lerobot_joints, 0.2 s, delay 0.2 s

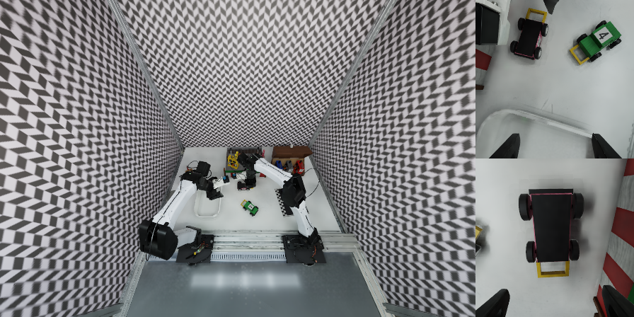R joints 41 128 116 -74 2 -50, 340 -9 98, 6 2 -100, 100 2 6, 80. L joints -14 72 61 -61 27 57, 235 170 173, 15 -51 -85, -96 -26 -1, 63. Camera -112 59 896, 63 1 -77, 0 -100 -1
{"right_j1.pos": 41.1, "right_j2.pos": 127.8, "right_j3.pos": 116.3, "right_j4.pos": -74.3, "right_j5.pos": 1.7, "right_j6.pos": -49.9, "right_grip.pos": 76, "left_j1.pos": -14.3, "left_j2.pos": 71.8, "left_j3.pos": 61.4, "left_j4.pos": -61.3, "left_j5.pos": 26.5, "left_j6.pos": 56.6, "left_grip.pos": 60}

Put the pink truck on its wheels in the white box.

{"right_j1.pos": 42.9, "right_j2.pos": 133.2, "right_j3.pos": 125.1, "right_j4.pos": -77.8, "right_j5.pos": 0.6, "right_j6.pos": -46.6, "right_grip.pos": 77, "left_j1.pos": -14.1, "left_j2.pos": 71.2, "left_j3.pos": 61.5, "left_j4.pos": -61.4, "left_j5.pos": 28.6, "left_j6.pos": 56.2, "left_grip.pos": 61}
